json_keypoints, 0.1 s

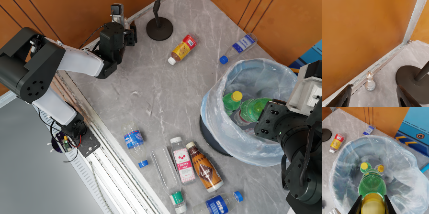R 409 -59 339, 56 33 -76, 53 -85 3, 30. L 374 496 104, 67 68 -29, 72 -70 1, 66. Camera 148 -1 747, 18 23 -96, 77 -63 0
{"right": {"points": [341.2, -98.0, 430.2, 395.8, -37.6, 338.5, 422.2, -80.0, 339.9]}, "left": {"points": [294.0, 414.0, 139.1, 405.1, 465.8, 104.5, 343.7, 525.8, 103.7]}}

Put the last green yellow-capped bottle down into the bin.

{"right": {"points": [341.2, -98.0, 430.2, 397.3, -40.1, 338.6, 420.6, -77.5, 339.9]}, "left": {"points": [292.3, 414.9, 136.8, 402.0, 468.6, 100.9, 340.6, 527.1, 101.0]}}
